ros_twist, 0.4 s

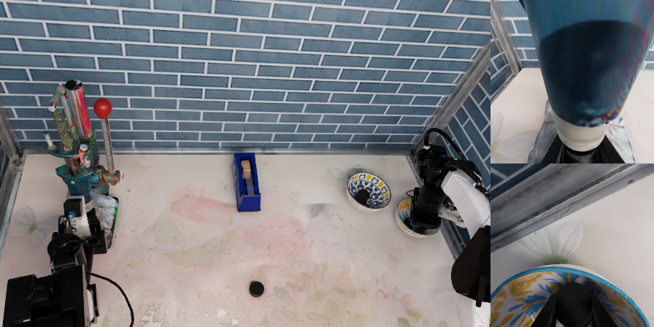R 480 -463 34, 0 -28 -96, -91 39 -12, 33. L 514 377 64, 98 3 -21, 4 -100 0, 33. Camera 3 194 888, 61 -19 -77, -12 -98 14

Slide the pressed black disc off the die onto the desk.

right_twist: {linear: {x: -0.002, y: 0.012, z: 0.100}, angular: {x: -0.02, y: -0.07, z: 0.00}}
right_gripper: {position: 0.020}
left_twist: {linear: {x: -0.081, y: -0.007, z: 0.004}, angular: {x: 0.00, y: -0.01, z: 0.00}}
left_gripper: {position: 0.020}
